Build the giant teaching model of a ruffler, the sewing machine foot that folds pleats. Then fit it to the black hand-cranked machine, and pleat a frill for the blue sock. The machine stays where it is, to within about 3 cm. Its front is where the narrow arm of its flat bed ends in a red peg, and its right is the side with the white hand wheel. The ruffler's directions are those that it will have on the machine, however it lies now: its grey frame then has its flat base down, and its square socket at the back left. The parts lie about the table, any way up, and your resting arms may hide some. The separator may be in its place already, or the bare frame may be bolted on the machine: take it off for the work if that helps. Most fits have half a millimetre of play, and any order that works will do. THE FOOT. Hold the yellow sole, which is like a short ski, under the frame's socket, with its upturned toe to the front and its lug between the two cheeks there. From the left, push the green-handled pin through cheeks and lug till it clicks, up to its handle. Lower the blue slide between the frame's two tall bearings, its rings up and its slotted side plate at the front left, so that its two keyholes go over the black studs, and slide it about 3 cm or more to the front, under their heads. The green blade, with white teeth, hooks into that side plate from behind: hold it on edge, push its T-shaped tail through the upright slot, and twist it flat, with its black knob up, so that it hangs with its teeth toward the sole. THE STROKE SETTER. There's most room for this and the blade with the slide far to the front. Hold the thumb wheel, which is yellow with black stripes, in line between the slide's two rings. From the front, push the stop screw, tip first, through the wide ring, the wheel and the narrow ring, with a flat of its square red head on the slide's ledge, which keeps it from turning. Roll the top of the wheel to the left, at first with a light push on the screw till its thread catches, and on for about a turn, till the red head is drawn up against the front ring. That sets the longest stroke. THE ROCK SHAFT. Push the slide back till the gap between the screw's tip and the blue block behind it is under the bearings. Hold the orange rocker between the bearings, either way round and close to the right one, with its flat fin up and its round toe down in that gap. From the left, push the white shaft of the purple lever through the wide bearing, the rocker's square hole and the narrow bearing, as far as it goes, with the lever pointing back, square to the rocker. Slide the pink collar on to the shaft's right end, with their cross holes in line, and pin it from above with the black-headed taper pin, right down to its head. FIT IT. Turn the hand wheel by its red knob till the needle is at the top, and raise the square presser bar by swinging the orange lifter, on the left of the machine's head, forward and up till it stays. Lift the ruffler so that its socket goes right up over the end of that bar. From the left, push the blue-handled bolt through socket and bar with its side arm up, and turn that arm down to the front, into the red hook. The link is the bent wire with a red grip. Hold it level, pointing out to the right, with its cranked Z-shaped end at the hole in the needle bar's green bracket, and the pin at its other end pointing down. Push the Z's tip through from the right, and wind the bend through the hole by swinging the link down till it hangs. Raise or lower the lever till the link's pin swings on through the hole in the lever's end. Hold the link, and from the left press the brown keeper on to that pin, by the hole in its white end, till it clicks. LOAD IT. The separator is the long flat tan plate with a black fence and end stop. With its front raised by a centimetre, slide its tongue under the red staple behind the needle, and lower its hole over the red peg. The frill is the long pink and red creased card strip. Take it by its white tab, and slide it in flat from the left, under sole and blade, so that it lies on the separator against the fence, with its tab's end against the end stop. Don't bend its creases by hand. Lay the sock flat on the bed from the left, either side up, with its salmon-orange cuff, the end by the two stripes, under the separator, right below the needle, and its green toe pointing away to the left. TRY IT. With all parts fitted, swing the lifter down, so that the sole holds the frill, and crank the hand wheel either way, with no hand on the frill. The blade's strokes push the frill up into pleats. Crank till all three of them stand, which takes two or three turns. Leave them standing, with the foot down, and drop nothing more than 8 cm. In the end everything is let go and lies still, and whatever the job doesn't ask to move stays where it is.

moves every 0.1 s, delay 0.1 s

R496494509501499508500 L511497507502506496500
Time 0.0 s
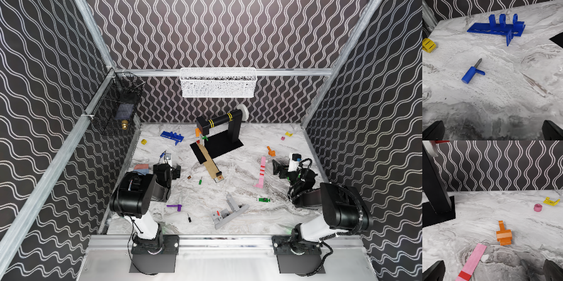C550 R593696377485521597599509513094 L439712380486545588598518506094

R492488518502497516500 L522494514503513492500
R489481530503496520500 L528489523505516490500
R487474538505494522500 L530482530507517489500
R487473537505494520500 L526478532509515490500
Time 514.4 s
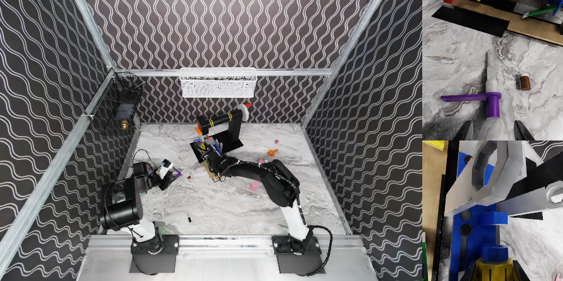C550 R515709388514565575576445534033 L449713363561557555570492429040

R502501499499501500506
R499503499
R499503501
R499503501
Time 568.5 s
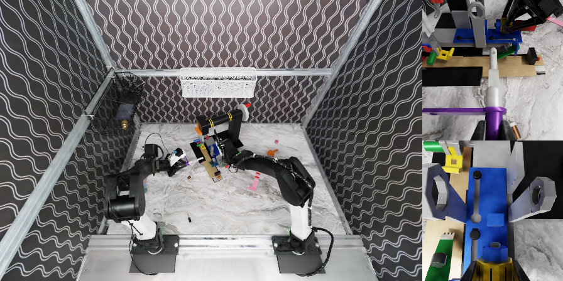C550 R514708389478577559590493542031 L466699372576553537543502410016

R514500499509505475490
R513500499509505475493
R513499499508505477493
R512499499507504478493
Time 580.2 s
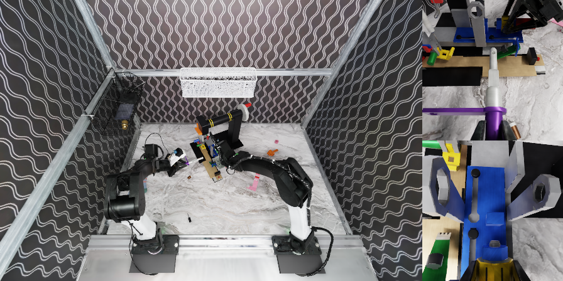C550 R514708389485576563590484540032 L466699372576553537543502410016

R510502501509502474500
R511502501509502474500
R507502500507502479500
R504503499505501483500
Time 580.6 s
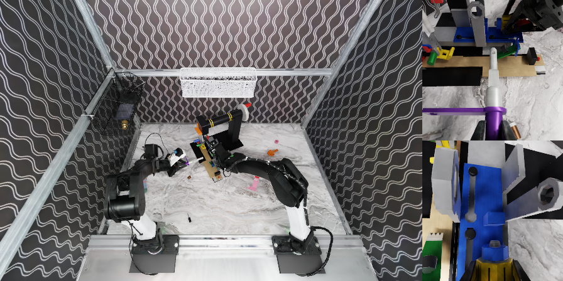C550 R514708389497573568587468538032 L466699372576553537543502410016

R504503499503501487500
R504503499502501489500
R503503499501501490500
R503503499501501491500
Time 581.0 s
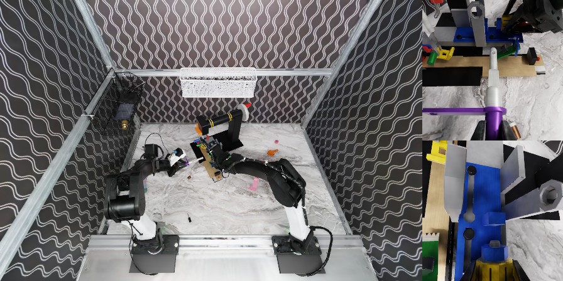C550 R514708389501572570585463537032 L466699372576553537543502410016

R504503499501501491500
R503503499502500492500
R503503499501500493500
R503503499501500494500
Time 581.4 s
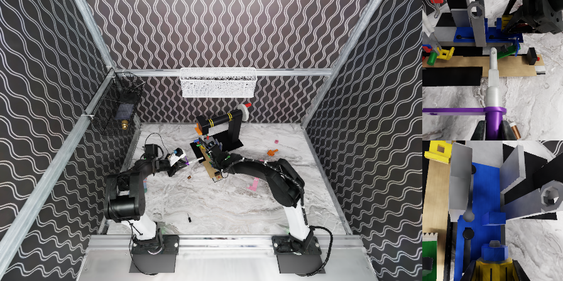C550 R514708389503571570584459537032 L466699372576553537543502410016

R503503499500500496500
R503503499
R502502498
R502502498
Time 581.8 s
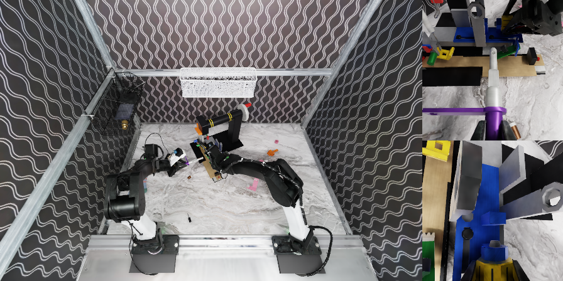C550 R514708389506570571582456536031 L466699372576553537543502410016

R502502498
R502502498
R502502498
R502502498
R502502498
R502502499
R502502499
R502502498499500500514
R502502498499500500509
hold
R498498502
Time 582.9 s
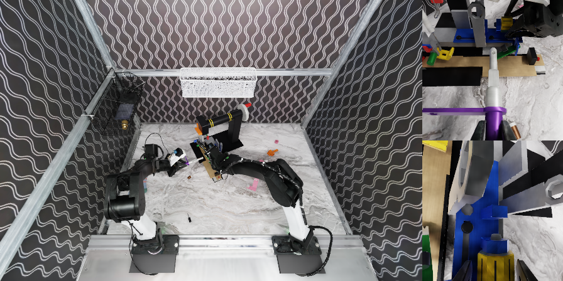C550 R515709388508571570581454537041 L466699372576553537543502410016

R498498503
R498497503
R498498503
R499497503501501500500
R501496503502501497500
R498494501502501497500
R496492500501501496500
R493488499501501497500
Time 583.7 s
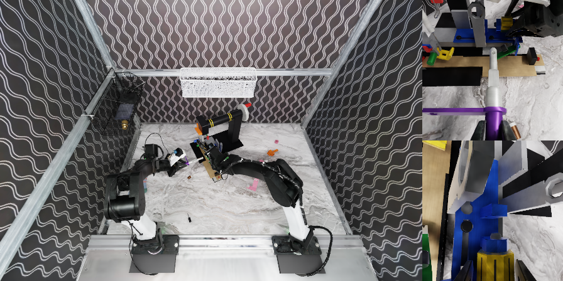C550 R516709388508571570580454537040 L466699372576553537543502410016

R491484499
R491481500
R491480500
R491480502503501500500
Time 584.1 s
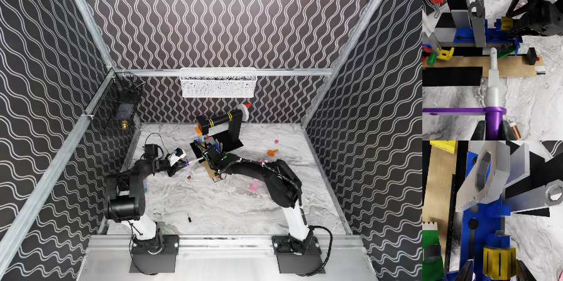C550 R514706386509571569579452539040 L466699372576553537543502410016

R490481503504501501500
R492485503504501501500
R494487504504502501500
R496489504503502501500
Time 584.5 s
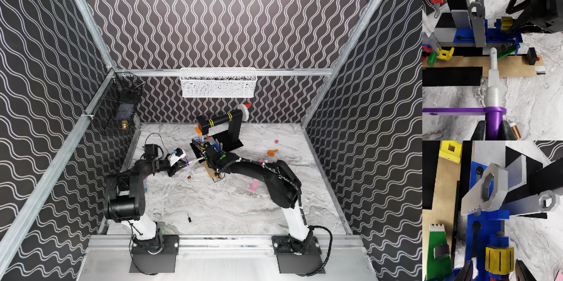C550 R512704386509571570579452539040 L466699372576553537543502410016

R496489505503502501500
R496490505503502501500
R496490505504501501500
R496492504503501501500
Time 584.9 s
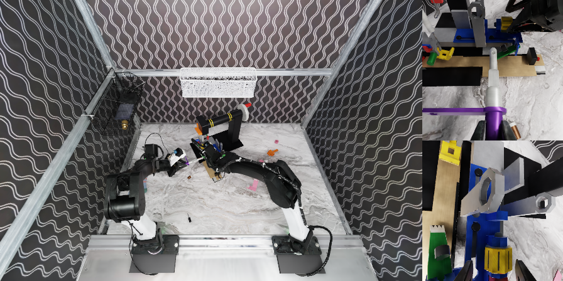C550 R511702386509571570579452538040 L466699372576553537543502410016

R498496502
R498497502
hold
hold
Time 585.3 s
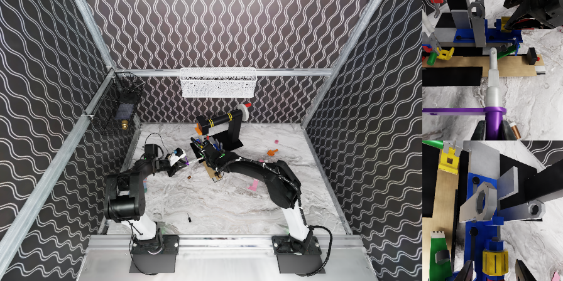C550 R511701387509569572580452536040 L466699372576553537543502410016

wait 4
R506498497498498498508
R513495495496497495508
R524491496493491490505
R533486497491486486500
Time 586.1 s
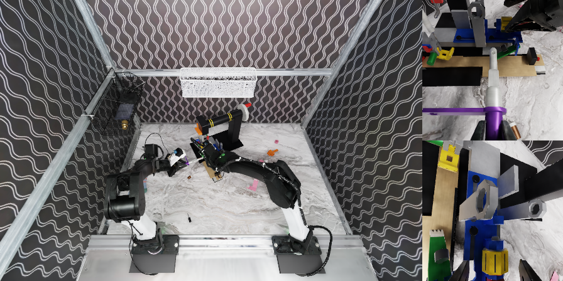C550 R511701387510570571578450538047 L466699372576553537543502410016

R542481502489484486500
R546475507490484487500
R543476508490484489500
R543483505489483488500
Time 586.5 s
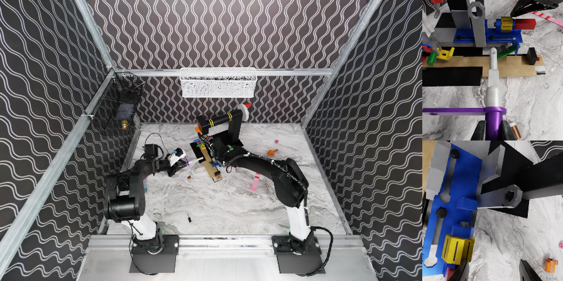C550 R521699389513574567567444549048 L466699372576553537543502410016

R543488501488482487500
R536491498489484488500
R536492498488484487500
R536493500487483487500
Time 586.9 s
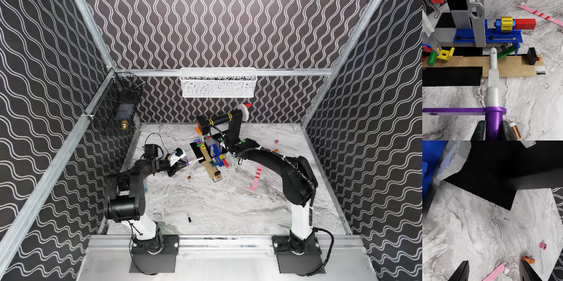C550 R536697394516578560552441562048 L466699372576553537543502410016

R537495502486481485500
R538494506487481485500
R534497507487480485500
R530503505485480484500
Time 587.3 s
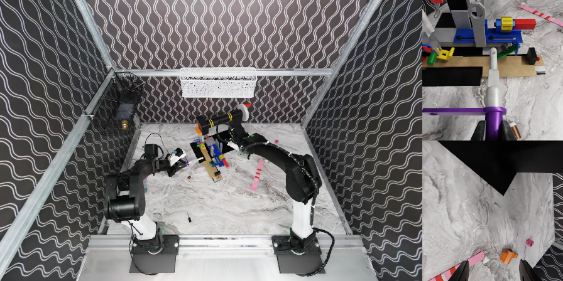C550 R548697396521582554535443574048 L466699372576553537543502410016

R527510504483479484500
R526517502481479484500
R527522499479479484500
R528521498479479485500
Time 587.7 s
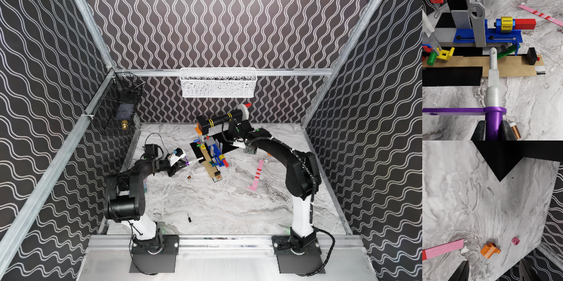C550 R557698400526584548513448584048 L466699372576553537543502410016

R528519498479479487500
R529518497478478488500
R529519496477478489500
R529520494477478489500
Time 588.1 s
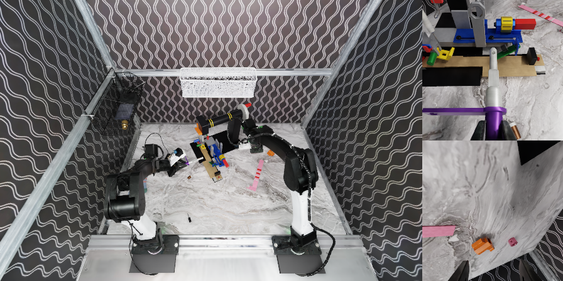C550 R566703403531587539493462592048 L466699372576553537543502410016

R529521492476478490500
R528520490476478492500
R520515489480482495500
R517513488482484496500
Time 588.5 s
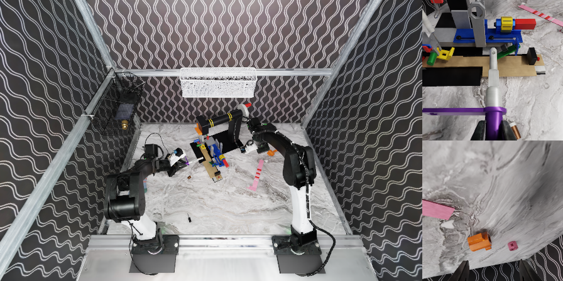C550 R575708404534589529474479594048 L466699372576553537543502410016

R514511488483486497500
R513511489484487498500
R512512488485489499500
R512511487486491499500
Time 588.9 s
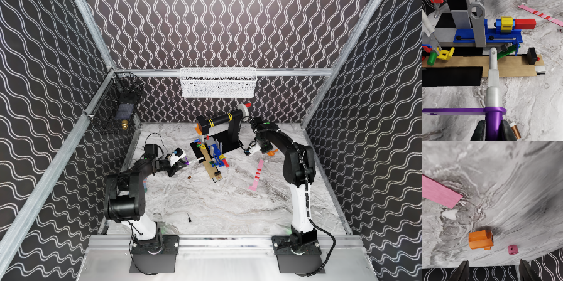C550 R579710404535590524463490592048 L466699372576553537543502410016

R510510489489494500500
R508509491491496501500
R508508492492498501500
R509508493493499501500
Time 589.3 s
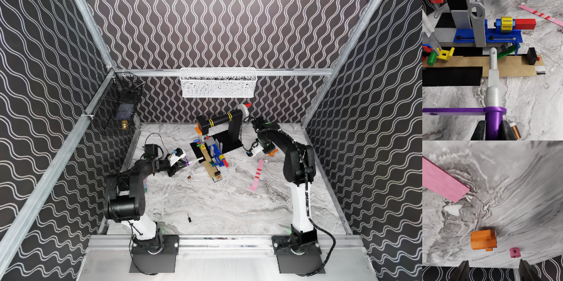C550 R582711404536591522459494591048 L466699372576553537543502410016

R507507491493499502500
R505507490493498502500
R503506489493498502500
R501506489493498502500
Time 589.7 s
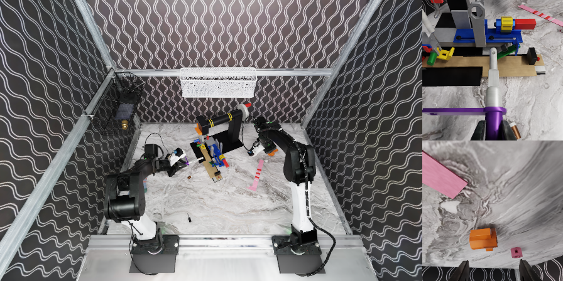C550 R584712405536591521460495592048 L466699372576553537543502410016

R501506489493498501500
R501506489493498502500
R502505491494498501500
R502504493495499501500
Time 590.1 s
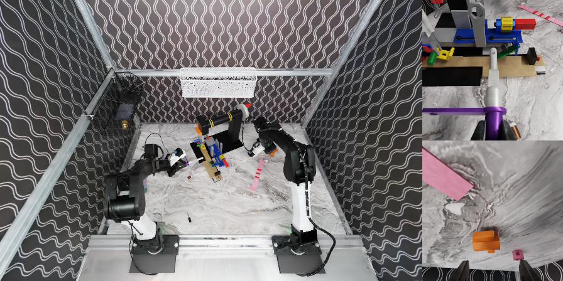C550 R584712404535592519459497591048 L466699372576553537543502410016

R501503495497499500500
R500501498
hold
hold
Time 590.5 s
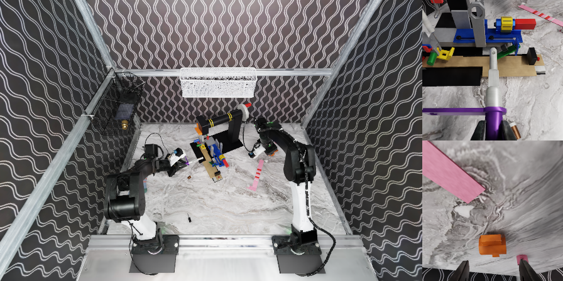C550 R584713402534593516458500591048 L466699372576553537543502410016

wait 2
R496505504500494505500
R493510507498488510500
R498515506498489510500
R505518503497492508500
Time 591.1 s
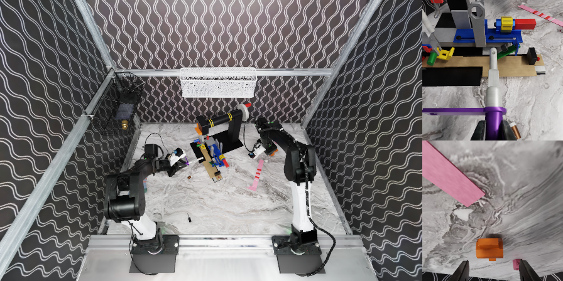C550 R583714403529594516453499588048 L466699372576553537543502410016

R508519500497495505500
R505514500498497504500
R503514500499498502500
R502513499
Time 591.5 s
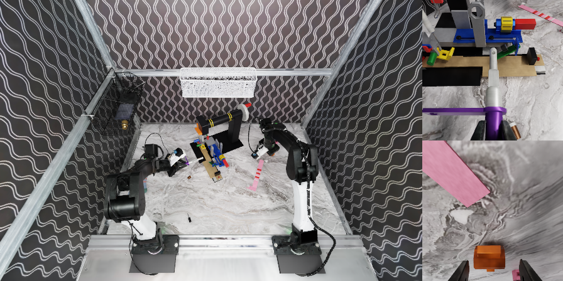C550 R586717403524596515449499586048 L466699372576553537543502410016

R503515499
R504514499
R504514498499501501500
R504514496498501501500
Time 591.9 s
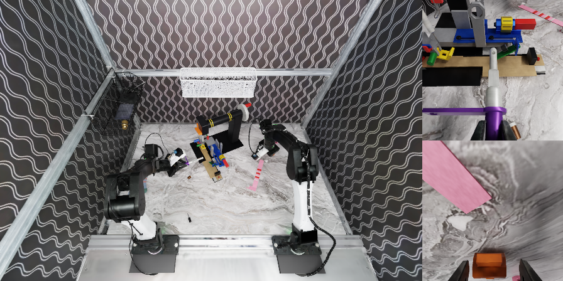C550 R586720403523596515449499586048 L466699372576553537543502410016

R503511496
R502509497
R501507497
R501507497
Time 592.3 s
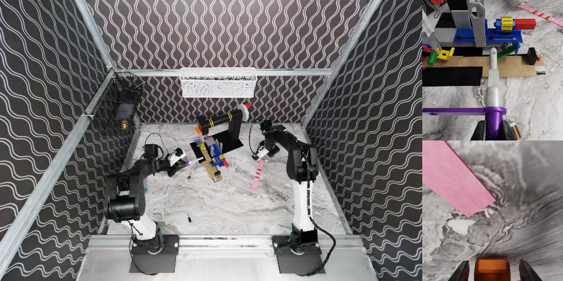C550 R587721403523596514449500586048 L466699372576553537543502410016

R501506498
R501506498
R501505498
R501504498
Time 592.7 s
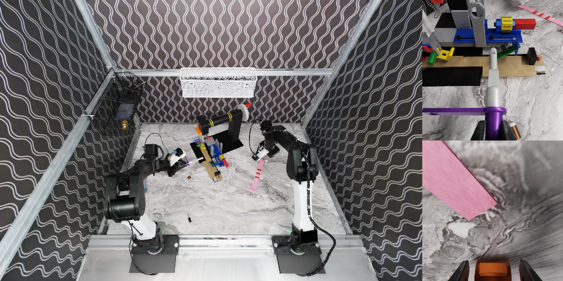C550 R587722403523596513449500586048 L466699372576553537543502410016

R500502499
hold
hold
hold
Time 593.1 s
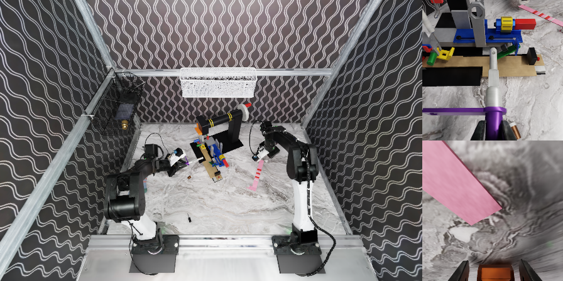C550 R587723402523597513449500586048 L466699372576553537543502410016

hold
R500500500500500500460
R500500500500500500460
R500500500500500499472
R500500500500500499478
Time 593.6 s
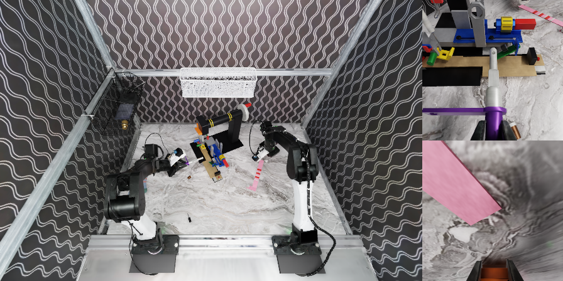C550 R587723402523597513449500586023 L466699372576553537543502410016

R500500500500500500478
R500500500500500500478
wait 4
R500493495498501500490 L502497507
R499486489495501499490 L505494513
R494475499502505502490 L508491518
R490464511510510505490 L510491521
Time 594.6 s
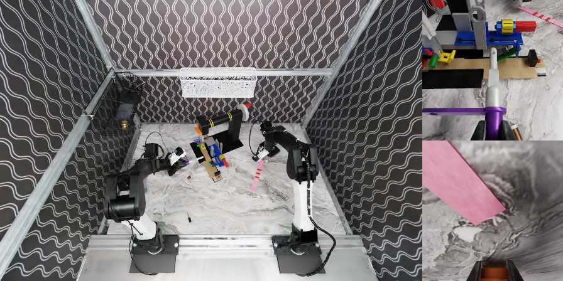C550 R587723402523597512449501586023 L466699373576552538543503410016

R491468513511509505490 L506496515
R487465516515511506490 L506498515499498501490
R482460519519513508490 L506497517499497501490
R478457521522515510490 L510498518
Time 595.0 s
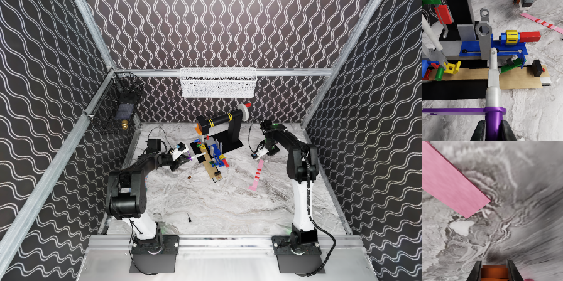C550 R586720403521597513458497591023 L470695377577552537542503409016

R475456520523516512490 L512498519
R476458517523516513490 L513499518
R477462516522517514490 L513501517
R477462515521517515490 L508500515
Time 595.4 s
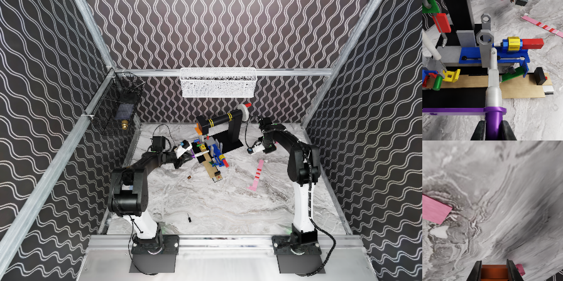C550 R581715406516596525472481594023 L474695380577552536542502409016

R476460517522517516490 L503500513
R475458517522516516490 L499500511
R474456516522516517490 L498500511
R474454516522515518490 L499500510
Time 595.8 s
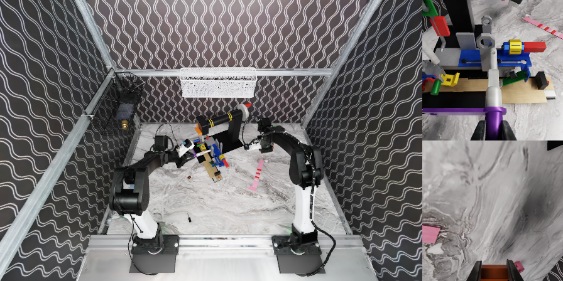C550 R576713407512594533487469594023 L476695381577552537542501409016

R474454516522515519490 L499500509
R475453515522515520490 L499500508
R474452515522515521490 L500499505
R474450514522514522490 L500499503
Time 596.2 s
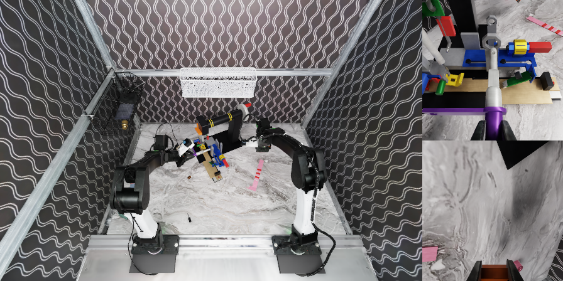C550 R569708408505590544507456589023 L476695383576553538544503410016

R473449514522514523490
R473448512521513524490
R472447511520512525490
R472445510520512525490
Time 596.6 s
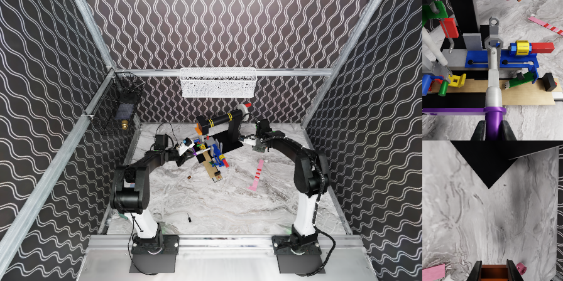C550 R564703408497585553526450582023 L476695384576553539544503410016

R472444509520511526490
R472443507519511527490
R472443507519511528490
R471442507519511528490
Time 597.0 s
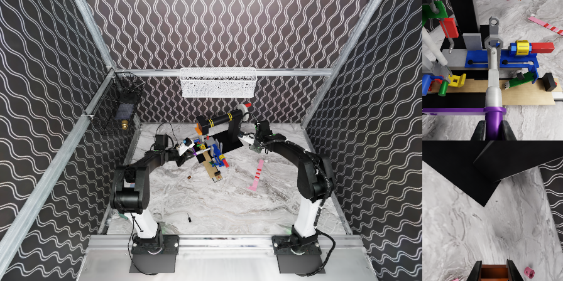C550 R558698407489579560544450574023 L476695384576553539544503410016

R469441506520511528490
R467441506519510528490
R467440505520511529490
R466440505520511529490
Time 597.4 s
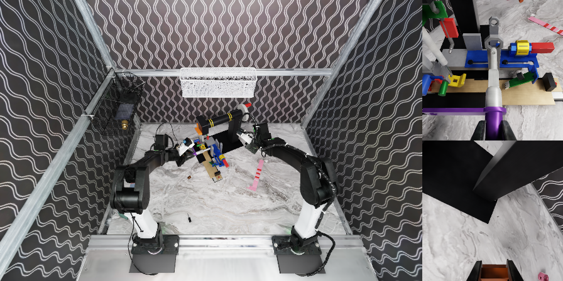C550 R551693406482572567561455565023 L476695384576553539544503410016

R465440504519511530490
R463440504519512530490
R461440503519513530490
R459441500518512531490
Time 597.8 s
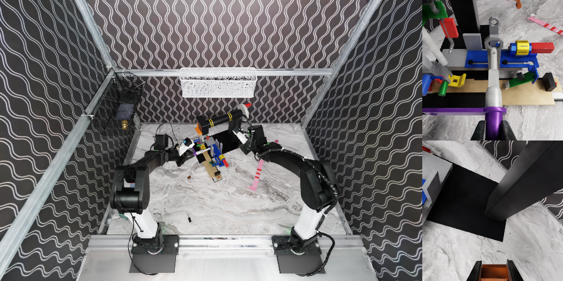C550 R540689404474563573575465556023 L476695384576553539544503410016

R457441498517511532490
R458441495516510532490
R459441494516510533490
R460441491515510534490
